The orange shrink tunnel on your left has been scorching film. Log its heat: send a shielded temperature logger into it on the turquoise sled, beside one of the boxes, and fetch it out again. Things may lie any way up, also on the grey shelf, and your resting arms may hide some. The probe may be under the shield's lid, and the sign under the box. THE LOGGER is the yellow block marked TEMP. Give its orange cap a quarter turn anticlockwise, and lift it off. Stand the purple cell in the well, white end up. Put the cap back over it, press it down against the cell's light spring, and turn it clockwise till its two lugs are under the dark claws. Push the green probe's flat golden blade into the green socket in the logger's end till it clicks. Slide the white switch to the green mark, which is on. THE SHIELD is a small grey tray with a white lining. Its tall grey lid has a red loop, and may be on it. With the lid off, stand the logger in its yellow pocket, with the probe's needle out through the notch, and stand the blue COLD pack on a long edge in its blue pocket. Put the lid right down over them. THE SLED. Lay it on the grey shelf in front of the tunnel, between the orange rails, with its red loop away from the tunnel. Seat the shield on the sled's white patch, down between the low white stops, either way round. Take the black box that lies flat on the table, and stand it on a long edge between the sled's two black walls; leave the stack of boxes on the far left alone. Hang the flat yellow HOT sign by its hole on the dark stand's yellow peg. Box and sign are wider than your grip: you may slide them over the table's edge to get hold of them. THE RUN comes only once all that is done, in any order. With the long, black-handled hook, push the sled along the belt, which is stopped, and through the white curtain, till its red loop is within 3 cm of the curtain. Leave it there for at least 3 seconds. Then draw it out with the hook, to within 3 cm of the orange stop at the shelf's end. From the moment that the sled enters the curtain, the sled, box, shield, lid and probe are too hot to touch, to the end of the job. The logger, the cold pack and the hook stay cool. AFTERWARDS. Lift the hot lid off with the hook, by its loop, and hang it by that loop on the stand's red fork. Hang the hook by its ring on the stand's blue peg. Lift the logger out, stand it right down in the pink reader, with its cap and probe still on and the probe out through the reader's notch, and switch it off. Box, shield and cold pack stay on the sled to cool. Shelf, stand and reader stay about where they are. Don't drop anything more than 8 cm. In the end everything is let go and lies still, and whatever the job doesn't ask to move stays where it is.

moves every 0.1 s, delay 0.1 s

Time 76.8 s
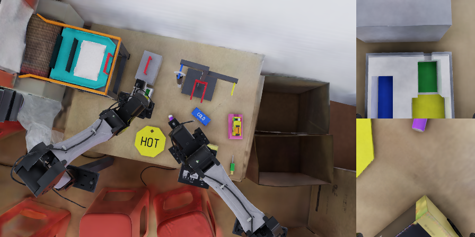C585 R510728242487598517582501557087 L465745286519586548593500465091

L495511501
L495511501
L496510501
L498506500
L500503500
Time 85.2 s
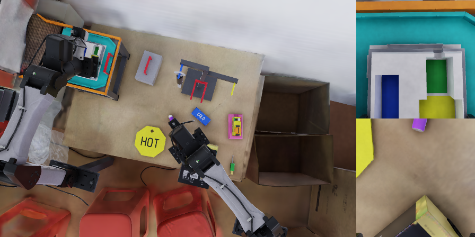C585 R510728242487598517582501557087 L425705316512587548597501474076

L499502503
L499502503
L500502502
L500501502
hold
hold
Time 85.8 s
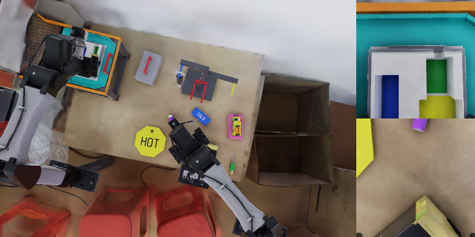C585 R510728242487598517582501557087 L425705317512587548597501474076

hold
L500499500
L500496500
L500496500499500500517
L500496500499500500517
L500496500500500500516
L500496500
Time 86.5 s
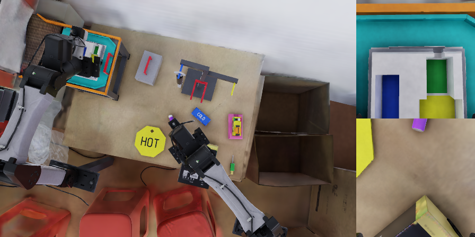C585 R510728242487598517582501557087 L425705317512587548597501474091

L500496500
L500496500
L500497500
hold
L497486488502500499500
L494472477506500498500
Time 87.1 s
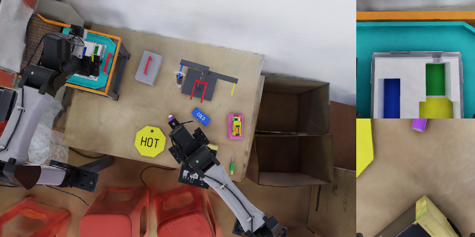C585 R510728242487598517582501557087 L425703317513586550597500474091

L495473478506500498500
L496484481503500499500
L498503490
L499518494495500502500
L500520494494500502500
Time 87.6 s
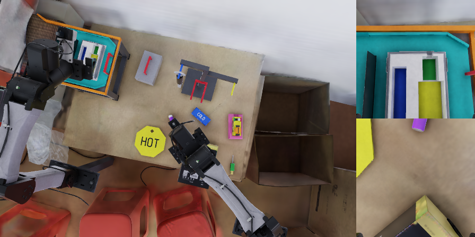C585 R510728242487598517582501557087 L424691313516580558597500474091

L499520494494500502500
L500517495495500502500
L500513497496500501500
L500509498
L500506499
